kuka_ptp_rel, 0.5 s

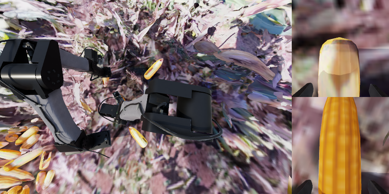R joints 71 116 53 -16 15 50, 151 60 107, 30 8 -95, 32 -95 2, 75. L joints -8 134 70 -6 7 -5, 434 171 62, 30 -15 -94, -10 -99 13, 75. Camera 48 -14 715, 24 -11 -96, -18 -98 7

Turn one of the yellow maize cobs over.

R: PTP_REL {A1 0.39, A2 -5.52, A3 1.80, A4 -7.52, A5 0.12, A6 0.50}
R: GRIP(76.0)
L: PTP_REL {A1 -0.16, A2 0.56, A3 0.42, A4 -0.10, A5 -0.23, A6 0.03}
L: GRIP(63.1)
